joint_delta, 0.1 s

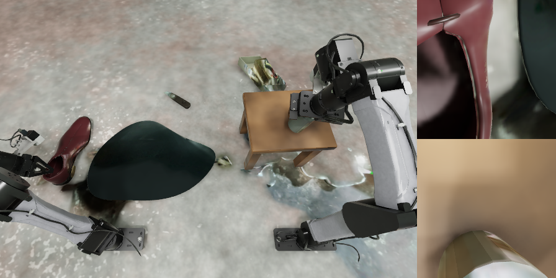R joints 10 94 114 -92 6 17, 319 -276 299, 30 -4 -95, -13 -99 0, 87. L joints 57 119 100 -90 18 69, 214 561 112, 7 -44 -90, -16 -89 42, 43. Camera -6 2 815, 43 0 -90, 0 -100 0

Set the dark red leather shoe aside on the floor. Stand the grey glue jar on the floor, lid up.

R492506460527493488499 L464478410631537420499
